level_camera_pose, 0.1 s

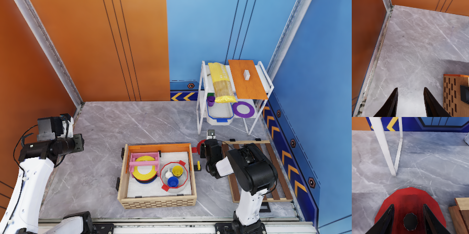R 165 855 546, 1 52 85, 100 -2 0, 45. L -411 653 429, -11 77 62, 98 -1 18, 40. Camera 891, -1 76 65, 100 1 0
R541714386501552585600498500045 L397663357489577562598499518040

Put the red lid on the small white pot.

R542717384502555584600498499045
